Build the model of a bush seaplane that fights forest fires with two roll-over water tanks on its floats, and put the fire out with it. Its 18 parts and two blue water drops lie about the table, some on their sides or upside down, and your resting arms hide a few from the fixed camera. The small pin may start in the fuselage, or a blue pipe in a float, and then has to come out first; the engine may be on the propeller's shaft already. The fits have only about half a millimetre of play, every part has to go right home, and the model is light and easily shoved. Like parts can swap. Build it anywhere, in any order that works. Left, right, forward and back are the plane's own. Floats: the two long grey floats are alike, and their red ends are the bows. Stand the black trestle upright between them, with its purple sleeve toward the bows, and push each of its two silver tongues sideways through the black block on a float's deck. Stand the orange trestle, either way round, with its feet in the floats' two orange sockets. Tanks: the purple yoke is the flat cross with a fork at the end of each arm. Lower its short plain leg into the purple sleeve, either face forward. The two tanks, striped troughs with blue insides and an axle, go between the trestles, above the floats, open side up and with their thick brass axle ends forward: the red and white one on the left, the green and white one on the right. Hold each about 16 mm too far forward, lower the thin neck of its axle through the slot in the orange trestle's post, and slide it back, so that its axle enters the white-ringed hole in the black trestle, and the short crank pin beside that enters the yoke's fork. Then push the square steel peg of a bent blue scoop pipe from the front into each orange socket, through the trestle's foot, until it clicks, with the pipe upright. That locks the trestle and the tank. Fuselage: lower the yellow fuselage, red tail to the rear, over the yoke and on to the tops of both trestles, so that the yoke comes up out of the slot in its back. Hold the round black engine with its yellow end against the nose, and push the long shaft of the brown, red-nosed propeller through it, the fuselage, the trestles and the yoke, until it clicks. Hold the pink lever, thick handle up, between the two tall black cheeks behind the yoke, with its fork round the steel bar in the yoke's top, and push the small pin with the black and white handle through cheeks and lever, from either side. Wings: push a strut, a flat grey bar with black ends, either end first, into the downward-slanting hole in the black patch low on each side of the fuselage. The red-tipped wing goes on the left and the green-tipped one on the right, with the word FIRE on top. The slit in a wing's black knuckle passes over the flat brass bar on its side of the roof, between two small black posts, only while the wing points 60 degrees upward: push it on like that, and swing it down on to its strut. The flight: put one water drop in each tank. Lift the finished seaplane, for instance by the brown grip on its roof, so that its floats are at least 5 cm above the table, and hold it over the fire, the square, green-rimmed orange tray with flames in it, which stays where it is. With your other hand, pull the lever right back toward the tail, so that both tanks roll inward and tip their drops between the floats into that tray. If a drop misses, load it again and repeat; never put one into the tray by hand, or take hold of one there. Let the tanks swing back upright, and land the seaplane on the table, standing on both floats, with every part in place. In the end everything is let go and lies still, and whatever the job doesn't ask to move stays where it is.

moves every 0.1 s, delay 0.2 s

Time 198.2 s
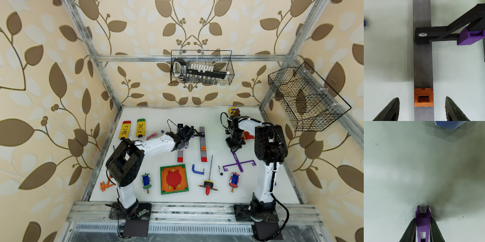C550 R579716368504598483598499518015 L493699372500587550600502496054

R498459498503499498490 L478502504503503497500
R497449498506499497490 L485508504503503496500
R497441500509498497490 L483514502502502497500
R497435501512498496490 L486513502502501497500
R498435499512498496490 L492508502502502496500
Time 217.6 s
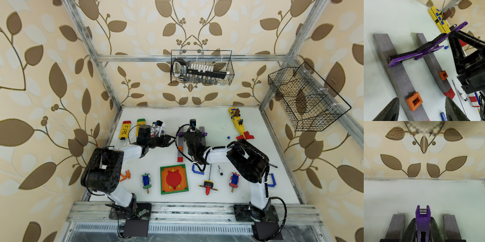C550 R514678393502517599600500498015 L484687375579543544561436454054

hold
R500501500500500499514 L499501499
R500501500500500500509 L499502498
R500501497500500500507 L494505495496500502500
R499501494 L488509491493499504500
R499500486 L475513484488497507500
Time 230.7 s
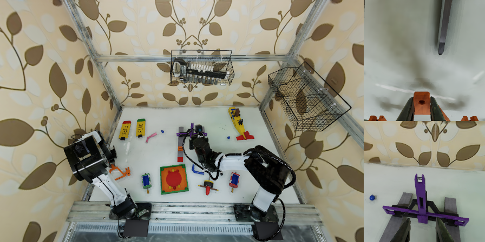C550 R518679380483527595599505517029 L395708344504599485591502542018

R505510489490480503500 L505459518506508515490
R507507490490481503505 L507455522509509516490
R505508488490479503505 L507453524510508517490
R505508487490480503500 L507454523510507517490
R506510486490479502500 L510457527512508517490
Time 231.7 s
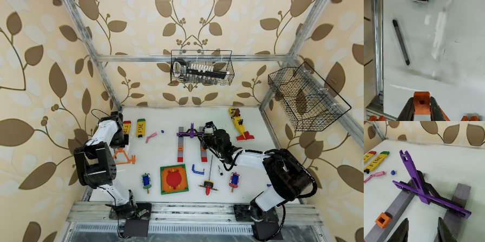C550 R526685379448544573585522548034 L408689362476597503596523519018

R506506482492479503500 L516471537521506514490
R505503483492478504500 L519470536522505513490
R505501485492479504500 L519470533522505513490
R505500487492479504505 L524469531522505511490
R504504485491478504505 L524468529523504510490
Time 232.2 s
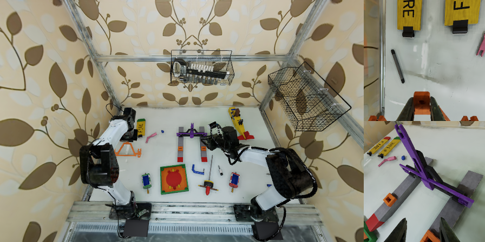C550 R531688376432549555573533560038 L420685375466591524594533511018

R505509483490478504500 L525467529524504509490
R506510482490479504500 L528465527525504508490
R506508481490479505500 L530463525525503507490
R506506481490479506500 L532461525526503506490
R503504482492483505500 L520465519522501504490
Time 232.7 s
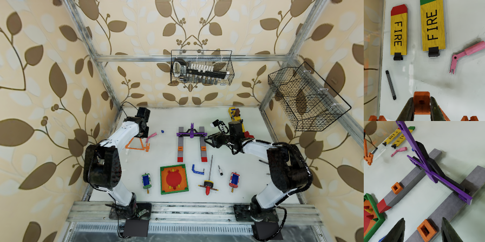C550 R535690376422551537559542569042 L434682383463582543592538507018

R503504481492484505500 L520464516522500503490
R504503481492484506500 L524462514523500502490
R507503484491484506500 L531459514525501502490
R507502485492487506500 L526462512522501501490
R505501483492487506506 L524461510522501499490
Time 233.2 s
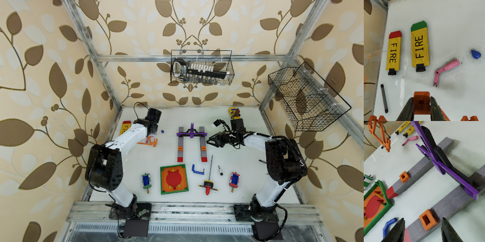C550 R538692375416551520547548574042 L447678387464573558592540506018

R504500481492487506506 L526459508523500498490
R505500483491486507500 L532457506524501498490
R505499484492489507500 L527460506522501498490
R505499483491489507500 L525459504522500496490
R505497482491489507500 L525457501523499495490
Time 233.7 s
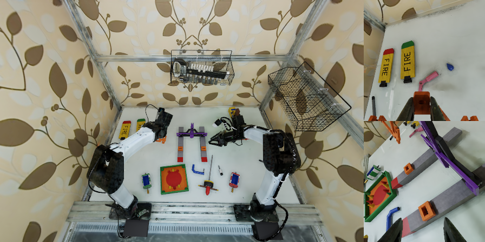C550 R540693374414551509539553576047 L460674389469565570592539504018

R506496485491489508500 L532454499524500494490
R504495485492492508500 L526457499521500494490
R504495484491492508500 L525458498521499492490
R503495485491492508500 L525459496522499491490
R504495489491492508500 L531458493523499489490
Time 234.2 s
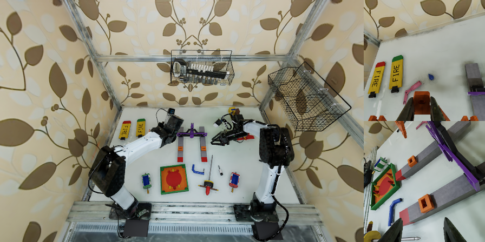C550 R543694373413550497530557577047 L474669387477555580593535503018

R504494488492495507500 L524460494520499490490
R502493488492496507500 L525464495521499488490
R501492489493498507500 L526470494521499488490
R501493493493498507500 L532475491521499487490
R501494493493499507500 L538479488521500485490
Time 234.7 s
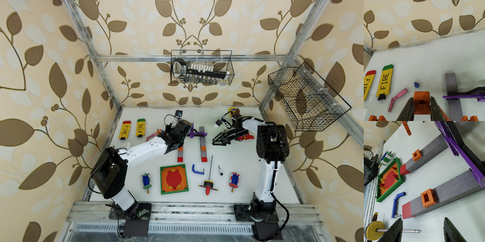C550 R544695373413548489523559577047 L486665385484545588596528503018

R501494494494500507500 L537486487520500484490
R500493493494501507500 L533492486519499484490
R499492493494501506500 L521487491516498486490
R499492493494502506500 L520486489515498484490
R499492493494502506500 L519485486515498483490
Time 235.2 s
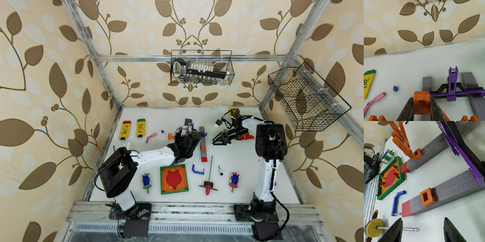C550 R545696373413548487521560577047 L502669378495533594598519499018

R499492493494502506500 L520490483514498483490
R499492493494502506500 L518491485512499486490
R499492493494502506500 L511491489511498487490
R499493493494501506500 L505490493510497488490
R500495493495501504500 L503491494508496489490
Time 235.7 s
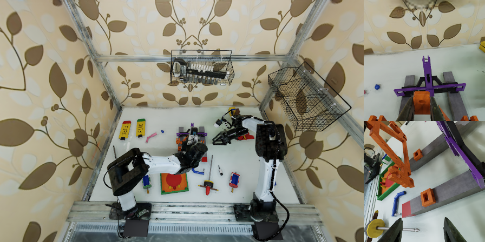C550 R545695373412546487521561577047 L512673371503524597600508495018

R499498495497500503500 L502491494507497491490
R499500496 L502490494507497491490
R500500496 L500489495506497492490
R500501496 L499491497505497494490
R500501497 L497492498505497494490
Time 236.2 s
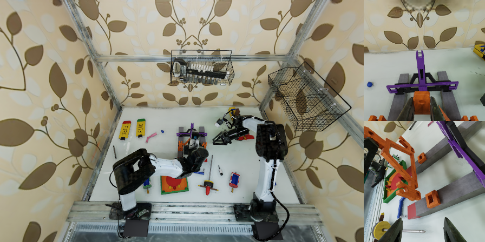C550 R544694373411543487520564575047 L514676369504521598600504495018

R500501497 L497494499504497495490
R500501497 L496494499504497496490
R500501497 L497490499504497496490
R500502497 L497487499504497495490
R500502497 L497486499504497495490
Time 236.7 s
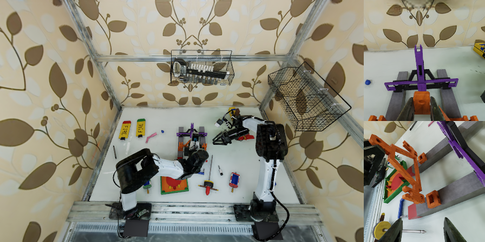C550 R544693373411543486519564574047 L514679369504520598600503495018

R500502497 L497486499504497495490
R500502497 L497486499504497495490
R500502497 L497486499504497495490
R500502498 L497487499504497496490
R500501498 L498489499503498496490
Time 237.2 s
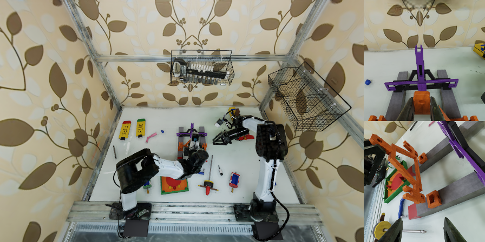C550 R544693372411543486519564575047 L514678369503520598600502496018

R500501498 L498492499502499498490
R500502498 L498493500
R500502499 L498494500
L499494500
L499494500
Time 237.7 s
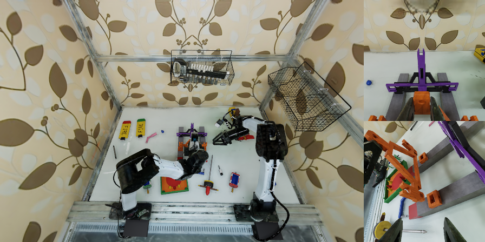C550 R544693372411542486519564574047 L514677369502518598600500498018

L499494500
L499494500
L499494500
L499494500
L499494500
L499495500
L499495500
L499498500
hold
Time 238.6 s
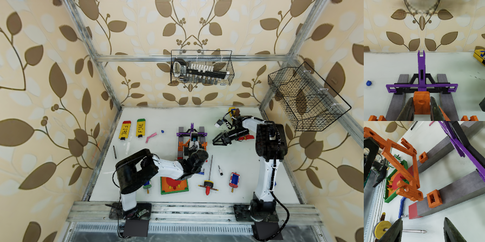C550 R544694372410542486518565574047 L514676369502517599600499498018

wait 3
L499501502501499500490
L498504503
L498507504501498501490
L498512503
L499516504500498502490
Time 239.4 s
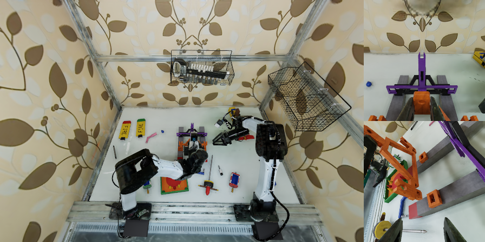C550 R544694372410542486518565574047 L513675369502516599600498498018

L499520504499498503490
L499522503498498504490
L499521503498499504490
L499517503498499503490
L499516503498499503490
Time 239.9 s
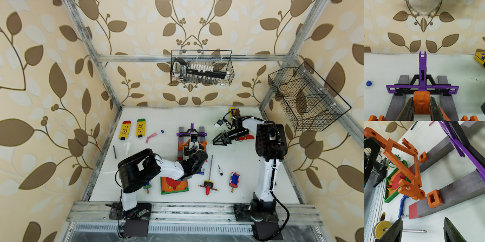C550 R544694372410542486518565574047 L513677369501515599600498500018

L499515502498499503490
L499514502498499503490
L499514502498499503490
L499514502498500503490
L499514502498500503490
L499514502498500503490
L499514503498500503490
L500514503
L500512502
L500510502
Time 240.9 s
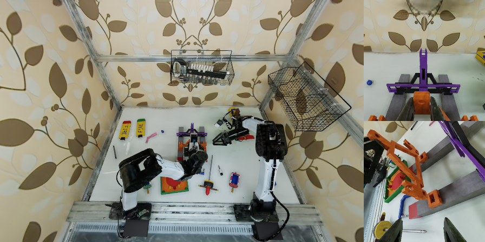C550 R544694372410542486518565574047 L513678369500515599600499500018

L500509502
L500509502
L500509502
L500509502
L500508502
L500505501
L501502501
hold
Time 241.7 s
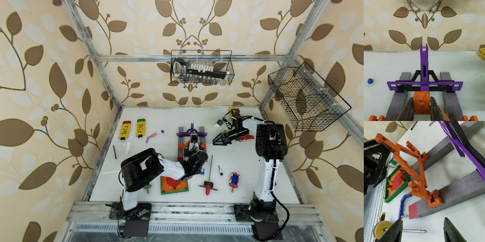C550 R544694372410542486518565574047 L513680369499516599600501501018

hold
hold
hold
hold
hold
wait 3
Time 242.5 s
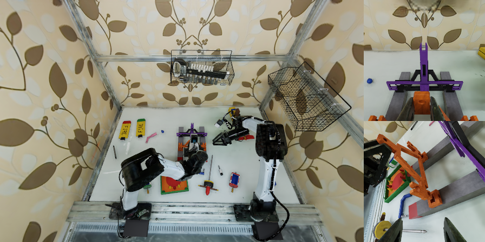C550 R544694372410542486518565574047 L513681369500516599600501500018

L500502499
L501505499
L501507499
L501507498
L501503498
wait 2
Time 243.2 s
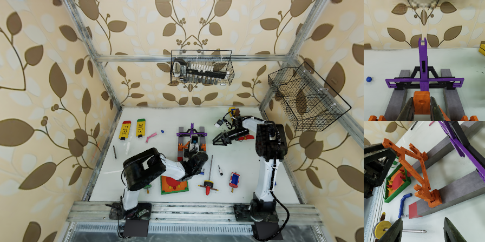C550 R544694372410542486518565574047 L513683370500517599600502500018

hold
hold
hold
hold
hold
hold
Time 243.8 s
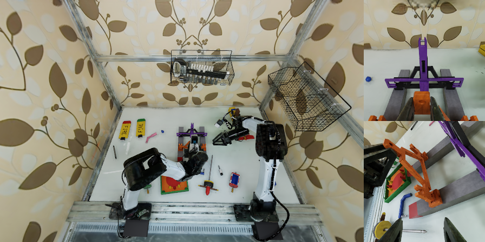C550 R544694372410542486518565574047 L513683370500517599600502500018

hold
L499501500
L499502500
L500505500500500499490
L500508499
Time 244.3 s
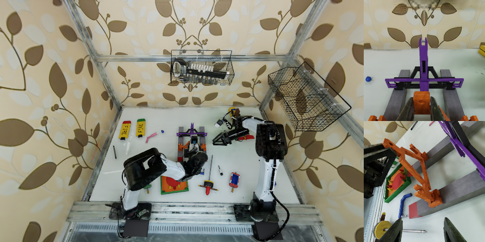C550 R544694372410542486518565574047 L513683370500516599600501500018

L501510499
L501511499
L501507499
L501505499
L501504499
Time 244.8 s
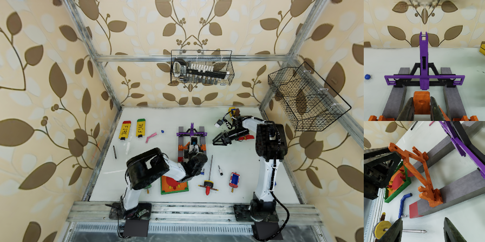C550 R544694372410542486518565574047 L513686370499516599600501501018

L501504499
L501503499
L501503499
L501503499
L501503499
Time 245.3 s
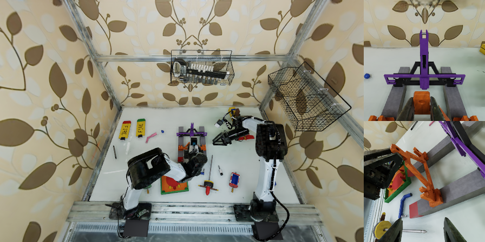C550 R544694372410542486518565574047 L513686370499516599600500501018

L501503499
L501503499
L501503499
L501503499
L501503499
L501503499
L501503499
L501503499
L501503499500501501514
R500500501 L501503499500501501509
R502501500499503497500 L500502496499500501507
R503502499498506495500 L500495496
R507503493497511491505 L498494488
R511499489498515487505 L497490483
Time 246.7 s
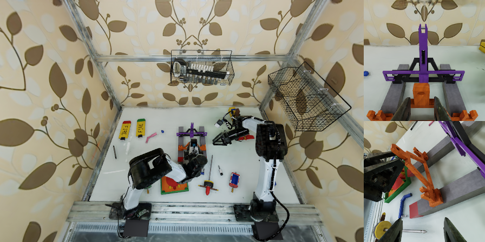C550 R544695371410542486520567572047 L513689368500517599600500500027

R514495487499518483505 L496485477502497501500
R515495488500520481500 L496478474503496500500
R515499488499521480500 L495473479504496498500
R516503487497522480500 L494474485503496498500
R517504488497522480500 L492477494503495498500
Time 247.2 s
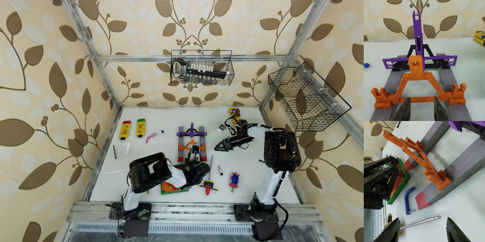C550 R548695361416555498543568559054 L515691358503519598600502496026

R517504487497522480500 L493479499503496499500
R517503486497522480505 L493480502503496499500
R517503485497523479505 L494480502503496499500
R519503485497523479505 L495479503503496499500
R520503484497524479500 L495479503504497499500
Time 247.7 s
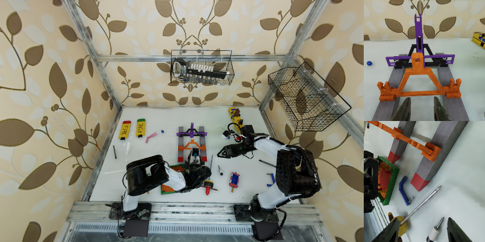C550 R552696351429570508567562541057 L514690356503519598600502497026

R521503484497524479500 L496478503504497499500
R522504482496525479500 L496478503504497498500
R523504480495525479500 L497478503504497498500
R524505479495526479500 L497478503504497498500
R525504479495526479505 L497478503504497499500
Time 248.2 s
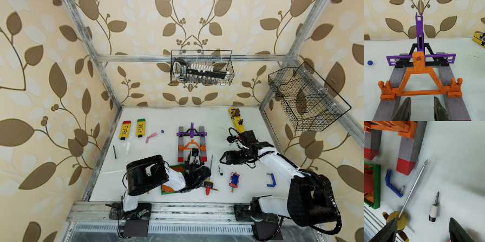C550 R557696341452586517587546517060 L514691356502519598600502497026

R526504479496526479505 L496478503504497499500
R526503479496527479505 L496478503504497499500
R527503478497527479500 L496478503504497499500
R526502478497527479500 L497478503504497499500
R527502479498527479500 L497478503503497499500
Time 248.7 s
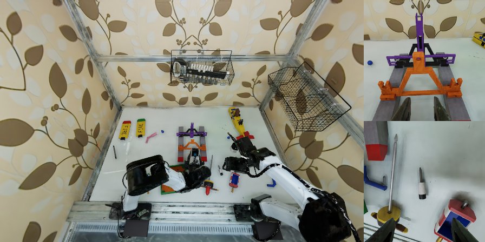C550 R561696331473595517596528494066 L514691356502519598600502497026

R525503482500525481500 L497480503503497499500
R523503486501523482500 L497483503503497499500
R519506494504518486500 L498485503502498499500
R516510500505514490500 L498486503502498499500
R513511504505510492500 L498486503502498499500
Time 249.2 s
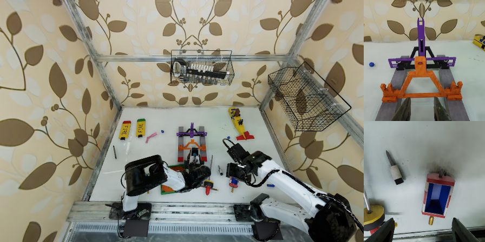C550 R566698321496599512595507471067 L513689356502518598600501498026

R510510507506507494500 L498486503502498499500
R506505510507504495500 L498486503502498499500
R506505511508503496500 L498486503502498499500
R505506511507502496500 L499487502
R506508510507501496500 L500491501
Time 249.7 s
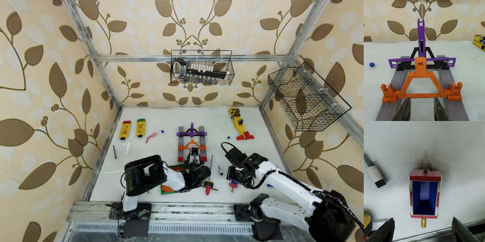C550 R568702318503600509593501463067 L513688356502518598600500498026

R506506510507501496500 L501495501
R506503511508501497500 L501497501
R505500512508501497500 L501497501
R505499512508501497500 L502497501
R505499512508501497500 L502497501
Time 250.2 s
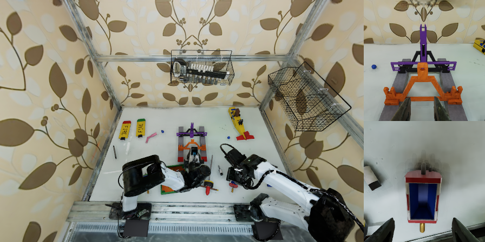C550 R569704318504600508593500463067 L513686356501517599600500499026

R505499512508501497500 L502497502
R505499511507501497500 L502497502
R505499511507501496500 L502497501
R505499511507501496500 L502497501
R505499511507501496500 L502497501
R506498511508501497500 L502497501
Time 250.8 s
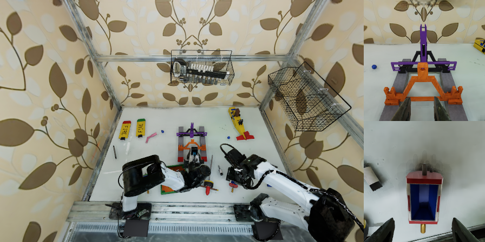C550 R568704318504600508593500463067 L513686356501517599600500499026

R506498511508501497500 L502497501
R505498510507501497500 L502497501
R504498508506501497500 L502497502
R504499508506501498500 L502497501
R504499508506501498500 L502497501
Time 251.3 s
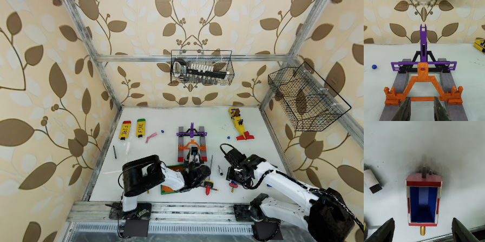C550 R569704319505599510593499462067 L513686356500517599600500499026

R504499508506501498500 L502498501
R504498508505501498500 L502498501
R504498507505501498500 L502497501
R504498507505501498500 L502497501
R504498507505500498500 L502497501
R504498507505500498500 L502498501
R504498507505500498500 L502498501
R504498507505501498500 L502497501
R504498507505501498500 L502497501
R503499506505501498500 L502497501
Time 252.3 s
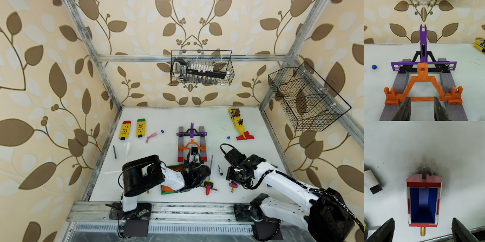C550 R569704319505599510593499462067 L513686356500517599600500499026

R503499506505500498500 L502498501
R503499506505500498500 L502497501
R503499505504501499500 L502498501
R502499505504501499500 L501498501
R502499505504501499500
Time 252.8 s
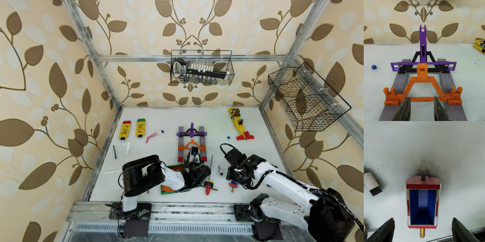C550 R569704320506599511593499462067 L513686356501516599600500499026

R502499505504500499500
R502499505504501499500
R502499505504501499500
R502499504504501499500
R503499504504501499500
R503499504503501499500
R503499505503501499500
R502499504503500499500
R502499504503500499500
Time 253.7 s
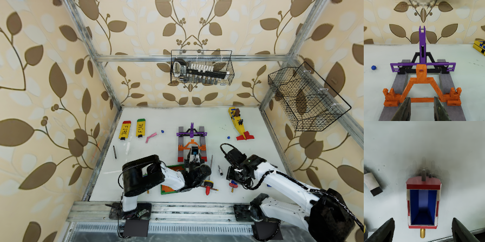C550 R569704320505599512593500462067 L513685356501516599600500499026

R502499504503500499500
R502499504503501499500
R502499504503501499500
R502499504503500499500
R501502507504501499500
R500506509506501499500
R501512510506502499500
R502516510505502498500
R501514511505502499500
R501511511505502499500
R501509510506502499500
R502509509505502499500
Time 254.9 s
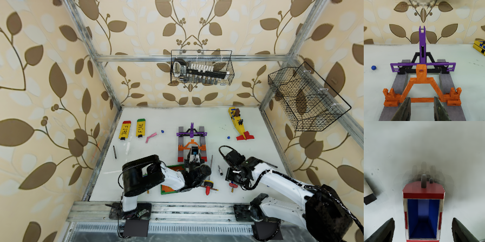C550 R569710321506599513592500462067 L513685356501516599600500499026

R503509507504502499500
R503508506503501498500
R504508505503501498500
R503505505503501498500
R503503505503501498500
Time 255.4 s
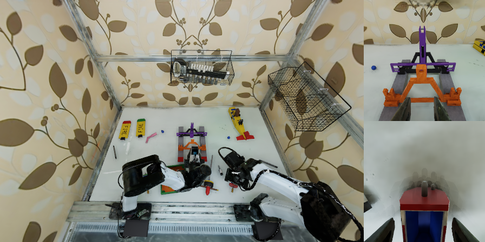C550 R569713321506599513592500461067 L513685356501516599600500499026

R503500506503501498500
R503500505503501498500
R503500505503501498500
R503500505503501498500
R503500505503501498500
R503500505503501498500
R503500505503501498500
R503500504503501499500
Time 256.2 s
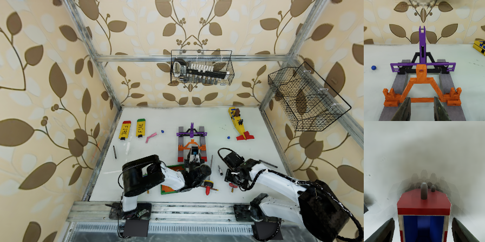C550 R569714321506599513592500461067 L513685356501516599600500499026

R502500503
R502500501
hold
hold
hold
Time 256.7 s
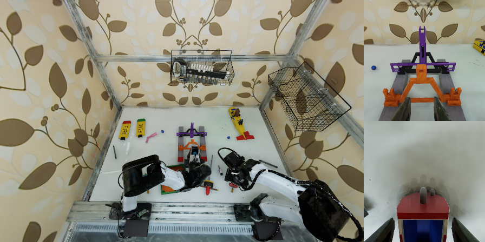C550 R570714322507599515592499461067 L513685356501516599600500499026

R500499501501500500460
R500499501501500500460
R500499501501500500460
R500499500500500500460
R500499500500500500460
R500499501500500500460
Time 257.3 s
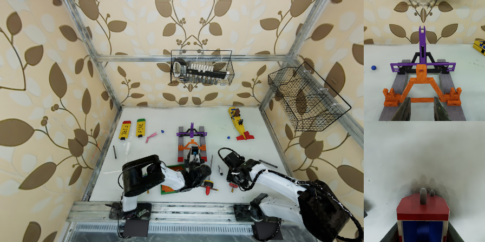C550 R570714322508598516592499461044 L513685356501516599600500499026

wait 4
R500497499
R501494497499500499490
R500484498
R499474500499499499490
R491462513500497500490
R485457521499495500490
R482462526498493500490
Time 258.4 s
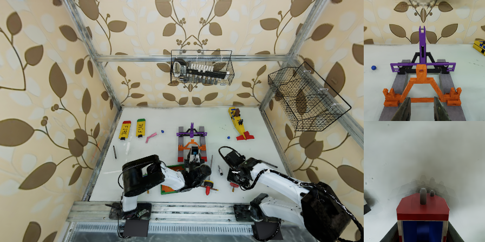C550 R570710322508599515592499460044 L513685356501516599600500499026

R481471526497491499490
R481477525496491499490
R479479526496491499490
R477479529497491500490
R476480529497490501490
